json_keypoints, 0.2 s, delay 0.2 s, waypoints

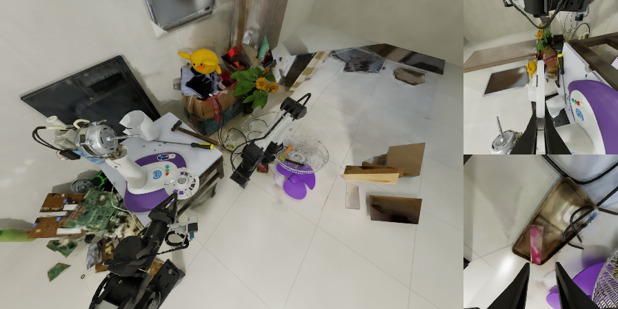R -45 -515 -250, -2 -2 -100, -41 -91 2, 39. L 112 16 189, 37 -92 -16, 11 21 -97, 9. Camera -120 0 700, 29 -40 -87, -81 -58 0
{"right": {"points": [-42.3, -513.5, -130.1, -32.6, -488.6, -250.7, -56.9, -542.1, -249.4]}, "left": {"points": [67.4, 125.8, 208.1, 113.1, 19.1, 174.6, 110.0, 12.8, 202.9]}}

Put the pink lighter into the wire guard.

{"right": {"points": [-40.6, -509.1, -128.1, -28.8, -479.5, -247.6, -53.4, -533.7, -248.6]}, "left": {"points": [66.7, 125.7, 207.7, 112.6, 18.4, 178.3, 110.5, 14.0, 197.7]}}
